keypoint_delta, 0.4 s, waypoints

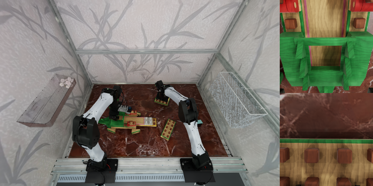R 204 856 638, 14 93 34, 93 -1 -38, 57. L -173 743 417, 0 100 0, -4 0 -100, 87. Camera 886, -1 77 64, 100 1 0

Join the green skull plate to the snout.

R502500502503498501494499504 L500500500500500496500500505
